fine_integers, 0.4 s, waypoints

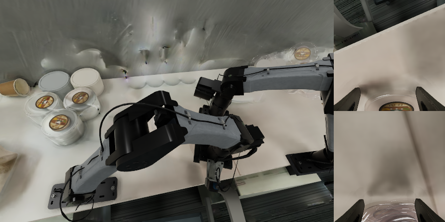R 186 -38 21, -17 7 -98, -39 -92 0, 74. L 55 3 13, 5 -1 -100, 31 95 0, 81. Camera -101 220 594, 55 -13 -82, -14 -99 7
18628,-3804,2146,-30324,6223,2800,7362,5479,337,1345,4812,30564,-44,8149

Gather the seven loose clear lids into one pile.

19511,-4320,1801,-30429,6300,2730,7374,4771,718,1653,4831,30566,19,8164
